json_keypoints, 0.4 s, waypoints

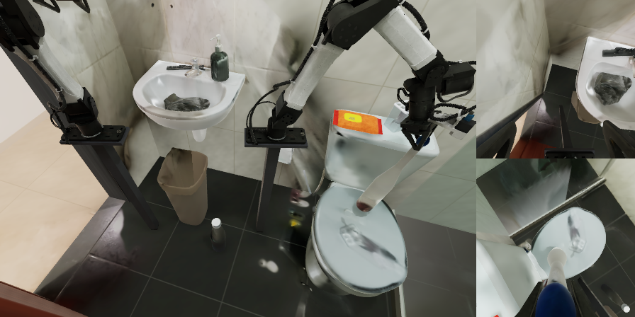R -80 -727 72, -38 -29 -88, -65 76 3, 27. L 277 358 309, 45 0 -89, 0 -100 0, 94. Camera -578 -194 600, 63 1 -77, 2 -100 0
{"right": {"points": [-34.5, -691.9, 177.3, -64.4, -745.2, 71.3, -95.4, -709.3, 72.7]}, "left": {"points": [222.4, 358.8, 415.7, 276.7, 301.2, 309.0, 276.9, 415.2, 308.5]}}

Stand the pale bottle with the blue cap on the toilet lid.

{"right": {"points": [-6.7, -742.4, 149.7, -34.6, -807.1, 52.0, -52.4, -795.9, 52.0]}, "left": {"points": [222.3, 358.8, 415.8, 276.7, 301.2, 309.1, 276.9, 415.2, 308.6]}}
